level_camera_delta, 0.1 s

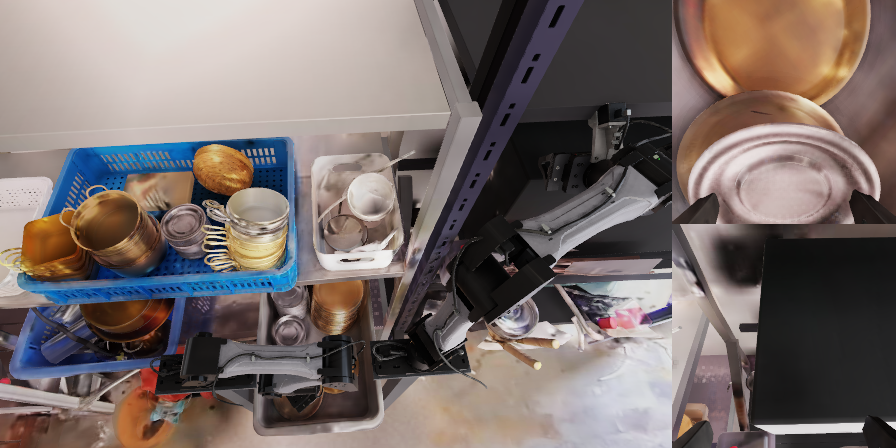R 438 534 475, -4 54 84, 100 -1 6, 92. L -102 1217 181, 25 96 10, 62 -8 -78, 82. Camera 1307, 0 85 53, 100 0 0

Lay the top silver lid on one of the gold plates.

R500500500500500500500 L480524498498509510510
